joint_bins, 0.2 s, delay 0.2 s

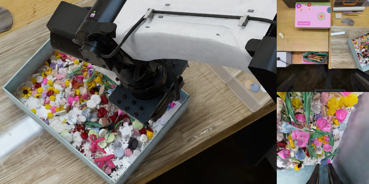R joints 32 115 77 -67 4 9, 261 -80 29, -18 -20 -96, 41 -90 11, 17. L joints 14 77 98 -84 6 11, 273 278 312, 46 2 -89, 2 -100 -1, 95. Camera 58 74 844, 27 -15 -95, -50 -87 0

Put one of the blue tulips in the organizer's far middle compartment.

128 128 128 128 128 128 47 128 128 128 128 128 128 255
